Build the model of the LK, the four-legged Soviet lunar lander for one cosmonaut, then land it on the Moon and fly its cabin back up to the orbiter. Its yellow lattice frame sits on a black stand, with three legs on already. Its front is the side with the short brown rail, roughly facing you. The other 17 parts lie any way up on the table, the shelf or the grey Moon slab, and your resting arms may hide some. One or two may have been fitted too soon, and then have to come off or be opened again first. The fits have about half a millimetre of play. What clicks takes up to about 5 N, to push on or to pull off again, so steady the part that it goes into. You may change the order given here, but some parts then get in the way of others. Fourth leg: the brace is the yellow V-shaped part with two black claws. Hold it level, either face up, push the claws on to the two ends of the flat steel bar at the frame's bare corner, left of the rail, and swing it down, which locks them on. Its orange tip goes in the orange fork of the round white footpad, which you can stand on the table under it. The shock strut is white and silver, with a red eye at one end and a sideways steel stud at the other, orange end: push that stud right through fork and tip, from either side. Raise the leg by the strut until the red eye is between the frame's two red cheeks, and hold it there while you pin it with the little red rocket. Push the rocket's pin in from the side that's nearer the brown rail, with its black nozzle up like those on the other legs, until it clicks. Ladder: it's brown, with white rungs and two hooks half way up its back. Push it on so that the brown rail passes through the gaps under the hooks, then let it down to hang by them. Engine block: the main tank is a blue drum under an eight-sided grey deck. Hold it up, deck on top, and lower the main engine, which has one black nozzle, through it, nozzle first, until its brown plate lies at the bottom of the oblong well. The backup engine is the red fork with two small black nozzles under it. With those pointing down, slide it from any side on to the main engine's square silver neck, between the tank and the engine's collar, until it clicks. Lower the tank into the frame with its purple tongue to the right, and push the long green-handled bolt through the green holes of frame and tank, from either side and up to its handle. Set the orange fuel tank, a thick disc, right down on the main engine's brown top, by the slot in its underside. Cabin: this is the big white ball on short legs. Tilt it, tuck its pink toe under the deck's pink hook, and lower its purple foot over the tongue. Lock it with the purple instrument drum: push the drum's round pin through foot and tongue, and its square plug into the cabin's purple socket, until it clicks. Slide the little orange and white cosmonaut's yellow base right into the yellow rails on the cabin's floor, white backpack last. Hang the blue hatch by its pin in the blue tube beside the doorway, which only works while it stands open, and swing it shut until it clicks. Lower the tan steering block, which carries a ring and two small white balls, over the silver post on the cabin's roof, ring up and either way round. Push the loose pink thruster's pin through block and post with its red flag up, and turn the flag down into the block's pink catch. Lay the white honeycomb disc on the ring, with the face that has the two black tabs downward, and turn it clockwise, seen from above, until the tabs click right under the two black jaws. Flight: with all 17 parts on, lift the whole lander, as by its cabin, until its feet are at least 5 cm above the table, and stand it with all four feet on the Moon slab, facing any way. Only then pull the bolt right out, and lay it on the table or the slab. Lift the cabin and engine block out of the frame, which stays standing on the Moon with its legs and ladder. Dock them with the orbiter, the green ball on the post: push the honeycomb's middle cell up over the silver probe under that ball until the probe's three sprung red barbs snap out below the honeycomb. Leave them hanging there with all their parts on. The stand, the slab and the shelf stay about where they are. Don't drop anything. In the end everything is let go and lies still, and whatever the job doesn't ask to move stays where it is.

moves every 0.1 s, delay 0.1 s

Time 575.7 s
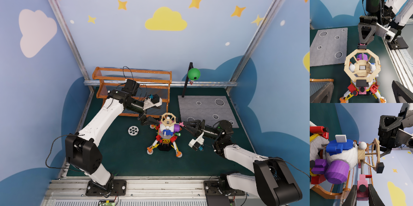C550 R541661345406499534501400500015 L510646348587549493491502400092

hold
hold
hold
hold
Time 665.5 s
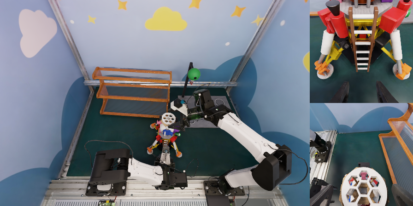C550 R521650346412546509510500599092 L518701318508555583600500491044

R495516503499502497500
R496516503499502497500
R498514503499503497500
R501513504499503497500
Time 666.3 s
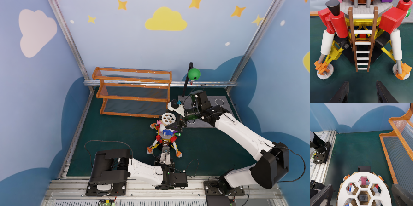C550 R518651347412547509510500599092 L518701318508555583600500491044

R503511502499502497500
R503510502499502498500
R503510502499502498500
R503510502499502497500
R503511502499502497500
R503511502499502497500
R503511502499502497500
R503511502499502497500
R503511502499502497500
R503510502499502498500
R502508501
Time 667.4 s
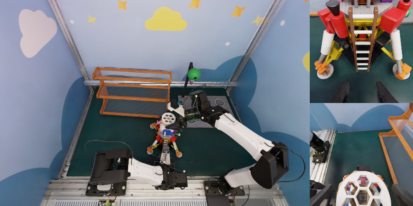C550 R519653347413548510511501599092 L518701318508555583600500491044

R501504501
R501500502
R500499502
hold
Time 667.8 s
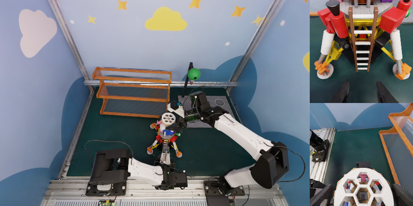C550 R519654347413549510512501599092 L518701318508555583600500491044

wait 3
L499497502501503500500
L498492504502506500500
L489485508503510499500
L485477511504512498500
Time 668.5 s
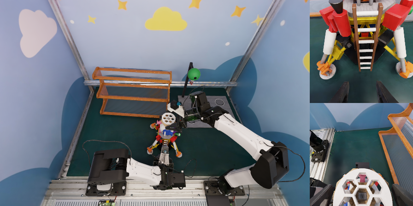C550 R519654347413548510512500599092 L516701318511555583599501486044

L480474514504513498500
L481474515504514498500
L482476514504516499500
L482478512503518500500
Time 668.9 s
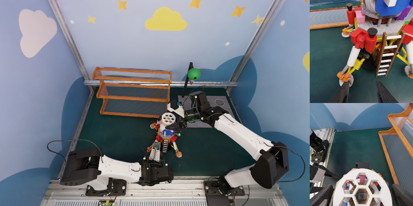C550 R519654347413548510512501599092 L504693323520550584597501476044

L483479511502520500500
L485479509502522500500
L486479508503524499500
L488479506503525499500
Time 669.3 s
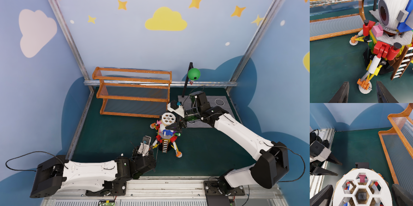C550 R519654347413548510512501599092 L493687327531548582593500464044

L490477506504525498500
L492476505504525498500
L493479503504525499500
L495481500504526499500
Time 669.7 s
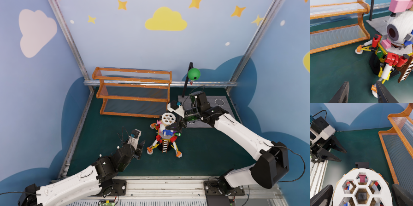C550 R519654347413548510512501599092 L483678333542541581589498455044

L497481499505525499500
L497477500506524498500
L502476498507521497500
L507472498508519496500
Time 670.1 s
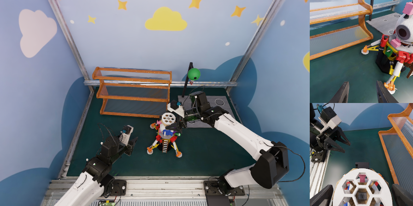C550 R519654347413548510512501599092 L474678337547543577586498449044

L512469497509517496500
L510469499509514496500
L507471501509511496500
L506475501508509497500
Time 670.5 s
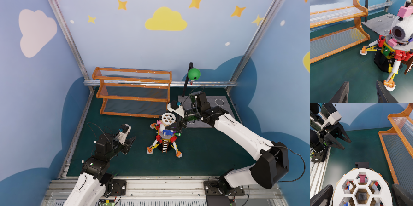C550 R519654347413548510512501599092 L474675336554540574581498442044

L505476502507508497500
L503475503508506497500
L503475504508506497500
L506476502508506497500
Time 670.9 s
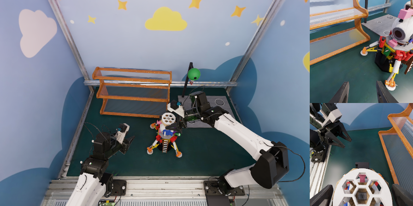C550 R519654347413548510512501599092 L472675337554540574581498441044

L508476502507506498500
L508477501507506498500
L508477502507506498500
L507478502507506498500
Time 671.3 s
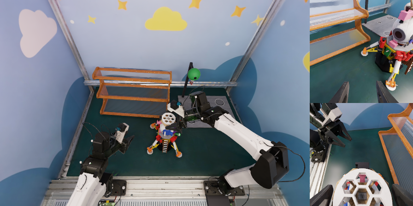C550 R519654347413548510512501599092 L472674337555540574581498441044

L508478501507506497500
L507478502507505497500
L507478502508505497500
L506478502508505497500
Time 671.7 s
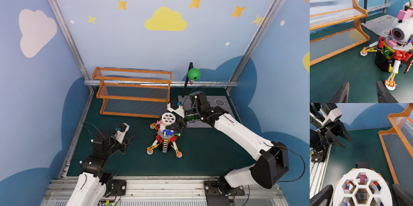C550 R519654347413548510512501599092 L472674337556540573580498440044

L506478502508505497500
L506478502508505498500
L507478502508505498500
L507478502508505498500
L507478502507505498500
L507478502508505498500
L507478502508505498500
L507478502508505498500
L500500500500500500500
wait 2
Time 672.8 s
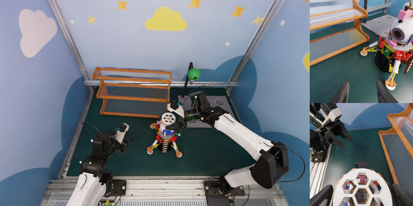C550 R519654347413549510512501599092 L472675337555541573580498441044

L501498501
L501497501
L500499500501500500500
hold
hold
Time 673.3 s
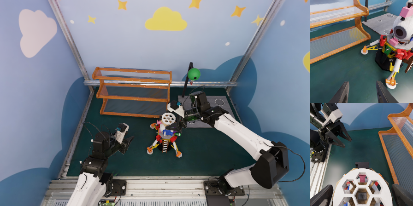C550 R519654347413549510512501599092 L471676337554542573581498441044

hold
L501498500
L501498500
hold
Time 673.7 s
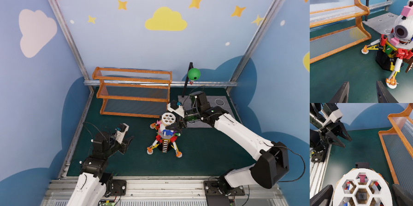C550 R519654347413549510512501599092 L471676337554542573581498442044

hold
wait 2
L502499500
L502498500
L502498500
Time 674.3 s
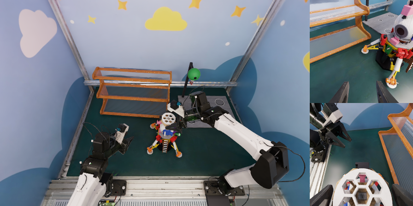C550 R519654347413549510512501599092 L471676337554542573581498442044

L501497501
L501497501
L501497501
L502497500
L505490501503503498500
L507482502506505497500
L508478503507505497500
L508475504508505497500
L505479504507503498500
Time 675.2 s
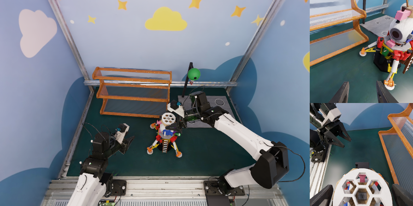C550 R519654347413549510512501599092 L473674337558538572579498438044

L503481503505502499500
L502485503504501499500
L502486503503501500500
L502488502503501500500
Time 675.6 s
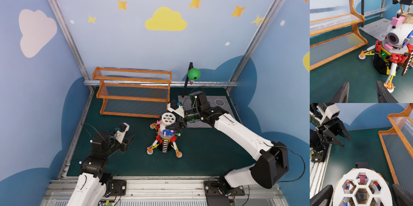C550 R519654347413549510512501599092 L473672337559536573578499438044

L501489502
L501489502
L501489502
L501489502
L500489503
L500489503
L501489502
L502489502
L501489502
L501489502
L500489503
L501489502
R500500500500500500469 L501489502
R500500500500500500469 L501489502
R500500500500500500483 L501489502
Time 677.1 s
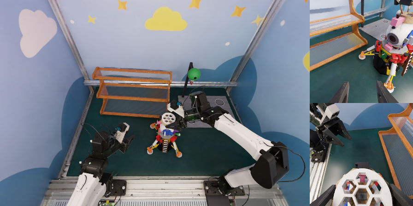C550 R519654347413549510512501599078 L474672337559536573578499437044

R500500500500500500484 L501489502
R500500500500500500484 L501489502
R500500500500500500484 L501489502
L501489502
L501489502
L500489503
L500489503
L501489502
L501489502
L501489502
L501489502
L501489502
L501489502
L500489503
L501489502
L501489502
R496485501505497505490 L501489502
R491470502510495511490 L501489503
R488458501514493515490 L500489503
R486447500518491518490 L501489502
R485438498521489520490 L501489502
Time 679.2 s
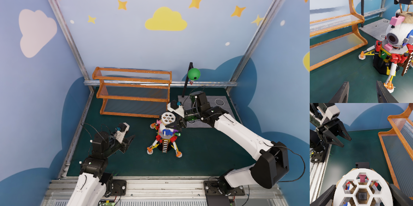C550 R518653347412547510511500599078 L474672337559536573578499437044

R485429498523488523490 L501489502
R485427497523488523490 L500489503
R486428497523488522490 L500489503
R486429497524489522490 L501489502
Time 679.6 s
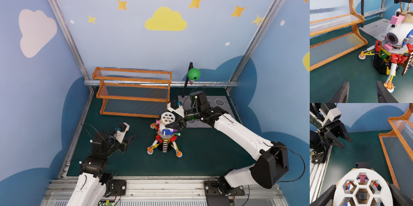C550 R518653347412546510511500599078 L474672337559536573578499437044

R486429497524489522490 L501489502
R486429497524489522490 L501489502
R486429497524489522490 L501489502
R486429497524489522490 L501489502
R486427496524488522490 L501491502
R486427496524488522490 L501495501
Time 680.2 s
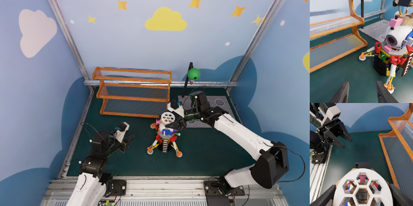C550 R518653347412546510511500599078 L474669337559534573578500437044

R486427496524488522490
R486427496524488522490
R486427496524488522490
R487429496524489521490
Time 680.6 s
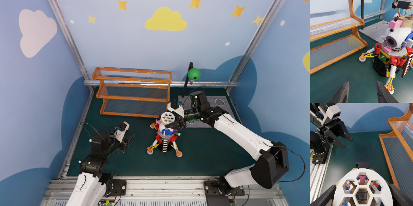C550 R518652347411545509510500600078 L474669337559534573578500437044

R488431497521490519490
R492440498517493514490
R496459500510497508490
R499477501505500502490
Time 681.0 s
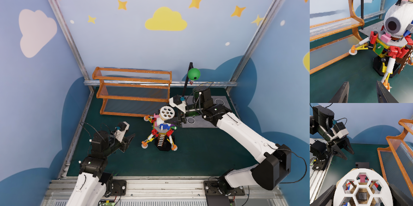C550 R515637347406533508504488599078 L474669337559534573578500437044

R501488501501501499490
R502492502500502498490
R501492505500503498490
R501492507501503498490
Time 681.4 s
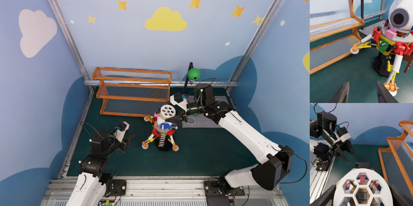C550 R516635345407536506504493600078 L474669337559534573578500437044

R500493509502503498490
R500495510502503498490
R499498511502504498490
R499501512501504497490
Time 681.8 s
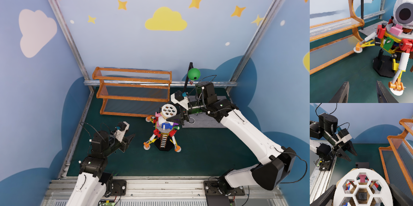C550 R517633344408538507505495600078 L474669337559534573578500437044

R499502513501504497490
R498502513501503497490
R498503513501503498490
R497504513501503498490
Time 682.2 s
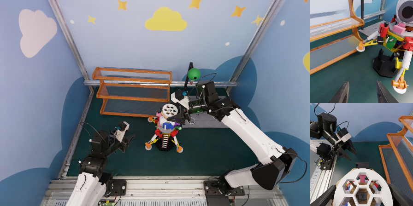C550 R518632344409541508507497600078 L474669337559534573578500437044

R498505513501503497490
R498504513501503497490
R497502513501502498490
R497500512501502498490
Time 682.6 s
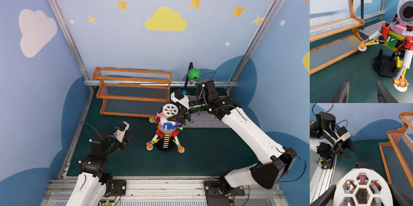C550 R519632344410543508508499600078 L474669337559534573578500437044

R497497513
R497494513502502498490
R497499513501502498490
R498506513501502498490
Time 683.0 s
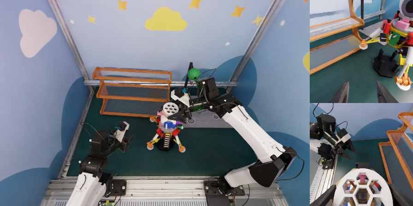C550 R519628344411544508509500600078 L474669337559534573578500437044

R498513513500502497490
R498516513499503496490
R498516513499503496490
R498515513500503497490
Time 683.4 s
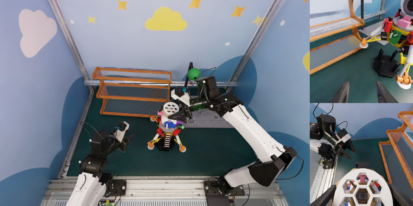C550 R519629344412546508510501600078 L474669337559534573578500437044

R497514513500502497490
R497514513500502498490
R497513513
R497512513
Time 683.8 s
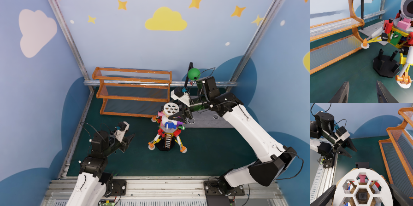C550 R520630344412547508511502599078 L474669337559534573578500437044

R496512513
R496512513
R497512513
R497512513
R496512513
R496512513
R496512513
R497512513
R497512513
R497511512
R497509510
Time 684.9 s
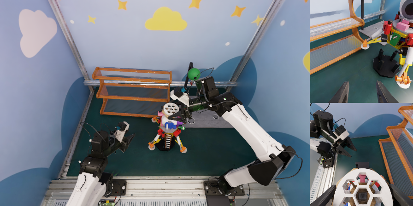C550 R519631345413548508511503599078 L474669337559534573578500437044

R497508510
R497508509
R497507509
R497507509
R497507509
R497507509
R497507509
R498507509
R498506507
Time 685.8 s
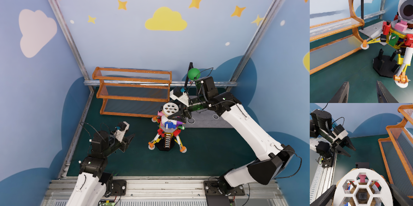C550 R519632346413548509511502599078 L474669337559534573578500437044

R499504505
R500502503
R500502502
R500502501
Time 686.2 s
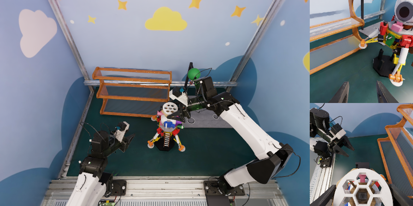C550 R519632347413549510512502599078 L474669337559534573578500437044

R500502502
R500502502
R500502501
R500502501
R500502501
R500502501
R500502501
R500502501
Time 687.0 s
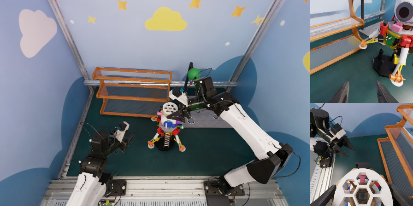C550 R519633347413549510512502599078 L474669337559534573578500437044

hold
hold
hold
hold
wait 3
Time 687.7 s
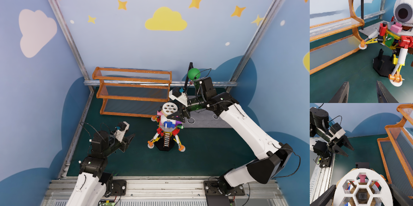C550 R519633347413548510512502599078 L474669337559534573578500437044

R505499503500502499490
R510499505500504499490
R519498509500508499490
R526497512500511499490
R533495513500513499490
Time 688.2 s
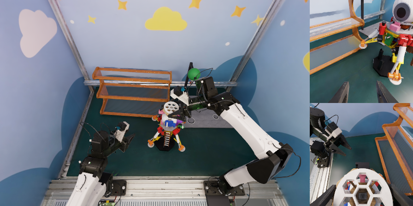C550 R522635351414550514517502598078 L474669337559534573578500437044

R538489512501515499490
R540484510501516500490
R540484508500516500490
R540486507499516500490
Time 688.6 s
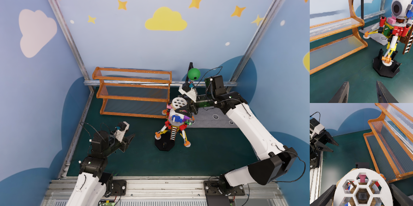C550 R534633358418550529533500594078 L474669337559534573578500437044

R539490507498516500490
R539492508497516500490
R539491509498517500490
R538491510499517500490
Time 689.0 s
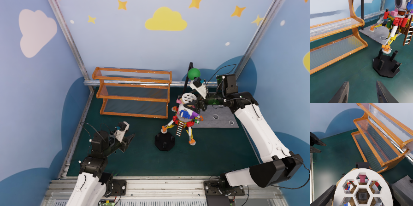C550 R546632364424550542548501587078 L474669337559534573578500437044

R538490512499517500490
R538489513500517500490
R538489514500517501490
R537489516501517501490
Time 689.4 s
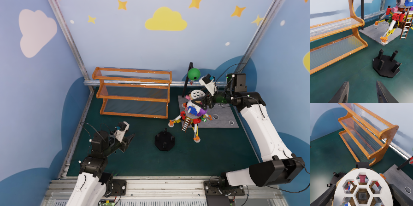C550 R559632370433552553563502578078 L474669337559534573578500437044

R536489518502517501490
R535489521503518501490
R536489524504518501490
R537491527504518501490
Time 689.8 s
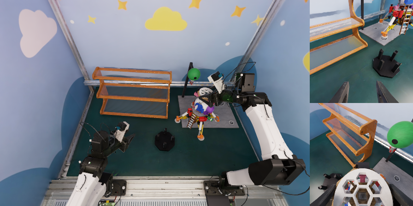C550 R570631374442552563575503566078 L474669337559534573578500437044

R538494530504518501490
R538498532503518500490
R538499533503519500490
R538499533504519500490
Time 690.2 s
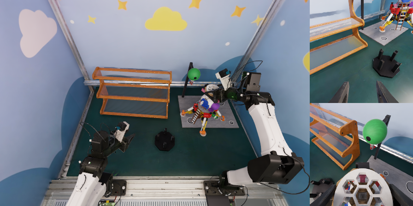C550 R581633382453552571584503553078 L474669337559534573578500437044

R539498533505519501490
R539498533506519501490
R539499534506519501490
R538500535506519500490
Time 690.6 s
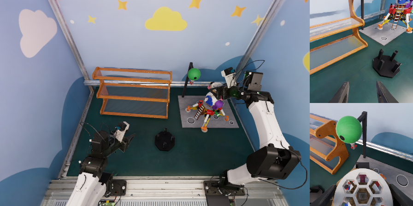C550 R591636389464552578592504539078 L474669337559534573578500437044

R538499535506520500490
R539498535507520500490
R541496535508521500490
R541496535508521500490
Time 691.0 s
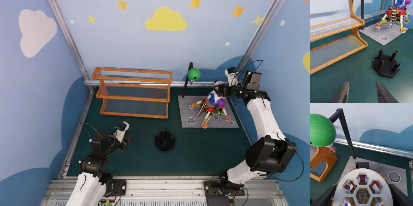C550 R600642398475552582597506525078 L474669337559534573578500437044

R542495535509521499490
R540494533509519499490
R536491530510517498490
R530486526511515498490
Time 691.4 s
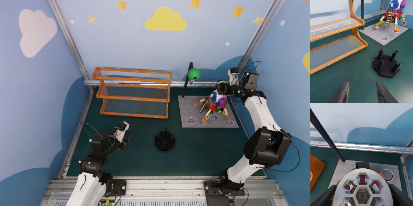C550 R609649406487554583599507511078 L474669337559534573578500437044

R524483520511513498490
R519482516511510498490
R517484513510509498490
R516487512509508498490
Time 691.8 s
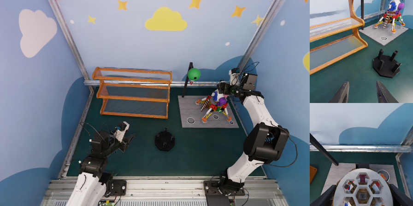C550 R612651409491552585600507506078 L474669337559534573578500437044

R515489511508508498490
R514490509508507497490
R513489508508507497490
R513488508508507497490
